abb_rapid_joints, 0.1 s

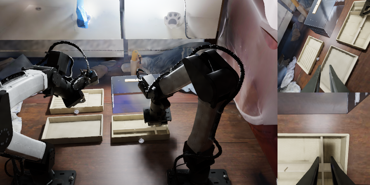R joints 31 85 39 -25 10 25, 258 -129 23, 35 0 -94, 7 -100 2, 28. L joints -13 56 41 -35 12 49, 262 155 154, 56 -34 -76, -79 -48 -37, 20. Camera -555 -53 761, 81 -1 -58, -1 -100 0
T_ROB_R: MoveAbsJ [31.3,85.2,38.6,-25.5,10.3,25.0], vmax, fine, tool0;
T_ROB_R: g_MoveTo 27.7;
T_ROB_L: MoveAbsJ [-12.8,56.4,41.0,-35.4,11.9,48.6], vmax, fine, tool0;
T_ROB_L: g_MoveTo 20.5;

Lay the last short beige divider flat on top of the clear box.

T_ROB_R: MoveAbsJ [30.8,85.8,38.4,-22.8,8.8,23.3], vmax, fine, tool0;
T_ROB_R: g_MoveTo 28.7;
T_ROB_L: g_MoveTo 20.9;
